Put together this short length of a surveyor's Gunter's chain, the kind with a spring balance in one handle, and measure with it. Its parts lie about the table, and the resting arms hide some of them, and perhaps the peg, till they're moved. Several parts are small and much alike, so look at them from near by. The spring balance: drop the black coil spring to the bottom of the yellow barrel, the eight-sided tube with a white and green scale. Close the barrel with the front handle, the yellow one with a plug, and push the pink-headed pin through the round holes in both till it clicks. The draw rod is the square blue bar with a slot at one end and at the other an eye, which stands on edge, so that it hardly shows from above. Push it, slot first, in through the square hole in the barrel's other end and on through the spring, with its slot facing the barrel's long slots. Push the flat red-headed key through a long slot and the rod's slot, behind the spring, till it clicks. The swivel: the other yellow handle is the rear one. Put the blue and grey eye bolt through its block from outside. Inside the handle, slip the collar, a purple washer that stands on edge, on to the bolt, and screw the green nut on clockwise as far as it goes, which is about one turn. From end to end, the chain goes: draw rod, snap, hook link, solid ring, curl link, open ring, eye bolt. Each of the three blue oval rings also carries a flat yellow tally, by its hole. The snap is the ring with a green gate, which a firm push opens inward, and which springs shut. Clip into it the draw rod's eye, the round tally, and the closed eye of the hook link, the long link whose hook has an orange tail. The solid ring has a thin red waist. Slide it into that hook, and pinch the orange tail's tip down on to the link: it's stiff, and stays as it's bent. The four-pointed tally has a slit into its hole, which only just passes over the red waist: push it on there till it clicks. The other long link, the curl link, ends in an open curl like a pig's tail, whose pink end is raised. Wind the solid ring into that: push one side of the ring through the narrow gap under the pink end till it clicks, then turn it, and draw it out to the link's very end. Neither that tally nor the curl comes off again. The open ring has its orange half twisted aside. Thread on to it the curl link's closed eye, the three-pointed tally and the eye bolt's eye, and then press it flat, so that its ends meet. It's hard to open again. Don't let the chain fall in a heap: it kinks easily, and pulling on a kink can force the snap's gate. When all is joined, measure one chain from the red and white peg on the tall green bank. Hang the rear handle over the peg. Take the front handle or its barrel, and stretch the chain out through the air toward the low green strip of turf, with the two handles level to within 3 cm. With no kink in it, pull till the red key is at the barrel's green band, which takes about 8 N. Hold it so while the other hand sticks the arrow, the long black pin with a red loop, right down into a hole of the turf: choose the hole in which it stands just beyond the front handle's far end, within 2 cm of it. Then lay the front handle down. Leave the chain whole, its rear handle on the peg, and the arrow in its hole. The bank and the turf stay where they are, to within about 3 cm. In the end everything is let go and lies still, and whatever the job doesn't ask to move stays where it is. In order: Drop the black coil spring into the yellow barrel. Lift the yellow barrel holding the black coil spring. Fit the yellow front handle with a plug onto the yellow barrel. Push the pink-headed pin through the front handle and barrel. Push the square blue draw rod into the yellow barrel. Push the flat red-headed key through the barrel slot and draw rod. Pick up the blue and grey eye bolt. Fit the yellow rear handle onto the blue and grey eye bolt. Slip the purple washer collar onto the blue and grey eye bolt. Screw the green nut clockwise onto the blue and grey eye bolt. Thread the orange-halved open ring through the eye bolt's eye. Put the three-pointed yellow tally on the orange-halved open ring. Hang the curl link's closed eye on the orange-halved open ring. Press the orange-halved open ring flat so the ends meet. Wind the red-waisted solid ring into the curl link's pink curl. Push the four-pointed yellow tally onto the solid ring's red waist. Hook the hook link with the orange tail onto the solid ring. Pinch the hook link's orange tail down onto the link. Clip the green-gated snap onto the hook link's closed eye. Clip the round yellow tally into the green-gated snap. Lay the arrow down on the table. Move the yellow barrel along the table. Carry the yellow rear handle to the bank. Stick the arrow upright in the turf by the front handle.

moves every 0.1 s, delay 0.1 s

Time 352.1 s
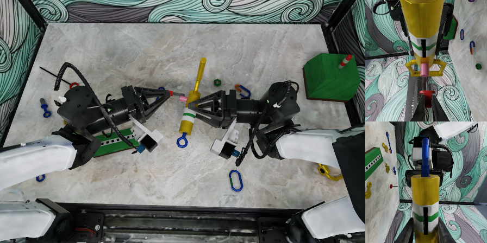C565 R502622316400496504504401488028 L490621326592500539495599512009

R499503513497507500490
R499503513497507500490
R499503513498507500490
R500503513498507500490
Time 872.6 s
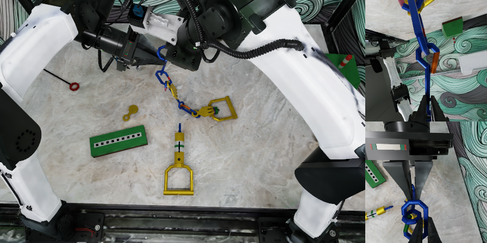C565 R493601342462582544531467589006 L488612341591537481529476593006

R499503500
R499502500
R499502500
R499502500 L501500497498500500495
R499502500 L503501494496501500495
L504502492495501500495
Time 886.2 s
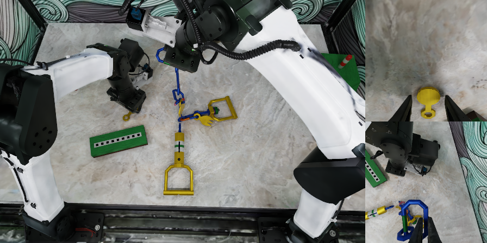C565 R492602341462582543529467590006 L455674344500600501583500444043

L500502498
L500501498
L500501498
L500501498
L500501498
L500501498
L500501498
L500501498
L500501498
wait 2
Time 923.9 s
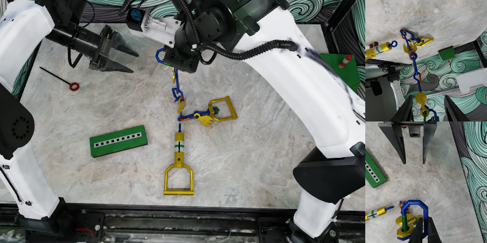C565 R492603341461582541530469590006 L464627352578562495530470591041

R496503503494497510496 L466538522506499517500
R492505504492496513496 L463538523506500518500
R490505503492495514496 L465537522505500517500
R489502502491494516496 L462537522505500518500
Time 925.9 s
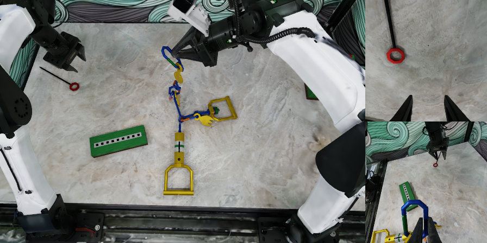C565 R494607345413549503514519597006 L411655374508599515550483585041

R506483490494491519496 L450521506497500520500
R505484490495492516496 L460518504497500516500
R501486491496493512496 L465517503497501514500
R499487492497494509496 L469515502497501512500
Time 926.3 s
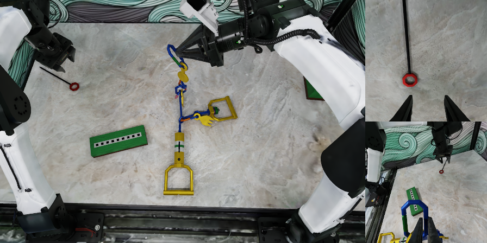C565 R495605344407537498507524597006 L400658375493599515552490585041

R499490492497495507496 L470515502496500511500
R499492493497496505496 L472515501496500510500
R500493494497497505496 L475515501496500509500
R500493495498497505496 L477515499496500508500
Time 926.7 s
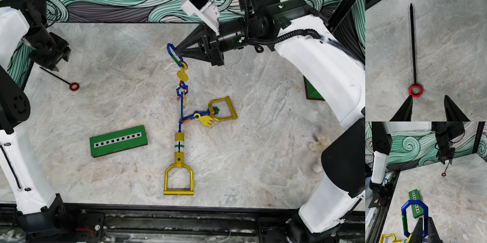C565 R495605344407536497506524597006 L395658376487598515552494585041

R500494494497497504496 L478515500496500508500
R500494494497497504496 L478515500496499508500
R500494494497497504496 L479515500496499508500
R500494494497497504496 L482515500496499506500
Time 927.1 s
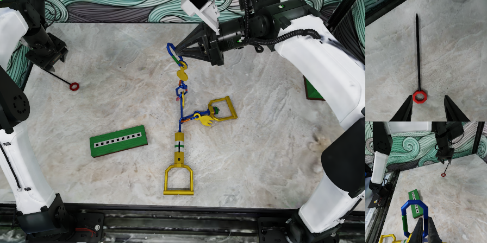C565 R495604344407536497506523597006 L392658376483597515553496585041

R500494494497497504496 L485514500497500505500
R500494494497497504496 L487513500497500504500
R500494494497497504496 L488513499497500504500
R500495495497497504496 L488514498496500503500
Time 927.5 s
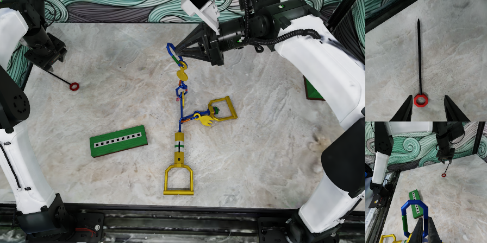C565 R495604343406535496505524597006 L391658377481597515553497585041

R501496496498498503496 L489514498496499503500
R501498498 L489514498496499503500
L489514498496499503500
L489514498496499503500
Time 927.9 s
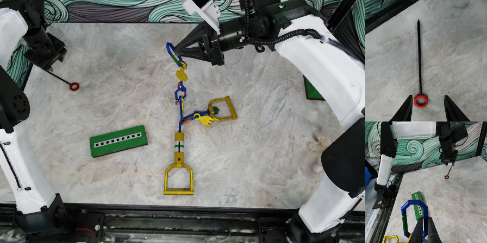C565 R495603342406533494503525597006 L391658377481597515553497585041

L489514498496499503500
L489514498496499503500
L491512497496500502500
L494507498498500502500
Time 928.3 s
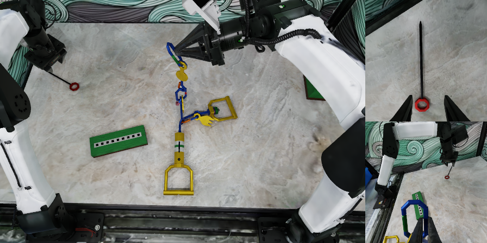C565 R495603342406532494503526597006 L389662376479597513552500585041

L497501499
hold
hold
hold
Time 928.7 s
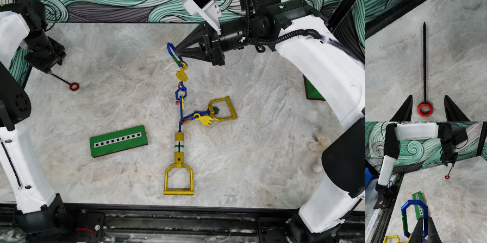C565 R495603342406532494503526596006 L388662376478597512552501585041

hold
L500509498500500500476
L500517497500500500476
L500522495500499500487
L499513499
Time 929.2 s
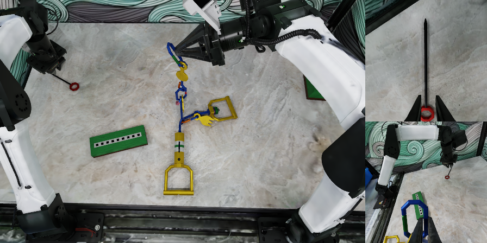C565 R495603342406532494503526597006 L388668375479597510552503585018

L497508503
L496504505503499501500
L496507503
L497509501
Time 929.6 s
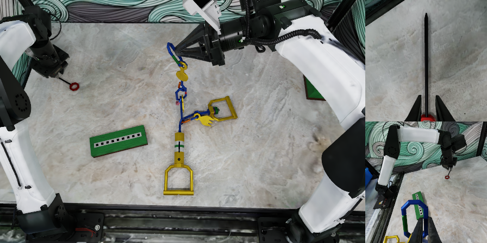C565 R495603342405532494503526597006 L388670376478597512552501585018

L498512500
L499515498
L499516498
L499516497
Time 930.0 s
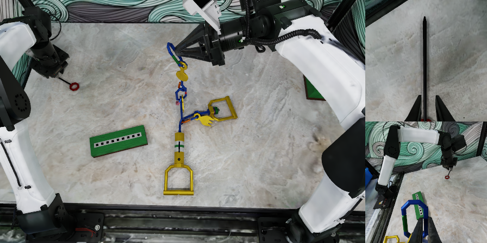C565 R495603342405532494503526597006 L387671376478597513552500586018

L499513498
L499511497
L499509497
L499508497
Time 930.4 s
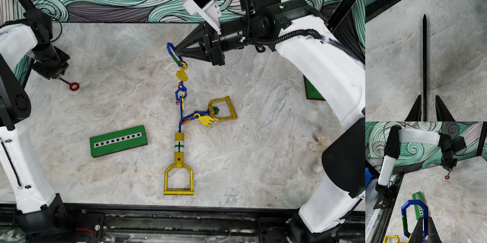C565 R495603342405532494503526597006 L387673377477596513552500586018

L500508497
L500509496
L500509496
L500509496
L500508496
L500508496
L500508496
L500507497
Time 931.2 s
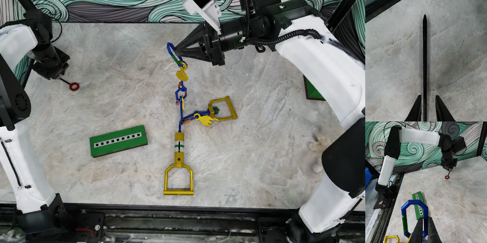C565 R495603342405532494503526597006 L387673376477597513552500586018

L500506497
L500506497
L500506497
L500505497
L500506497
L500505498
L500505497
L500505497
L500505498
L500505498
L500505498
L500505498
L500505498
L499504498
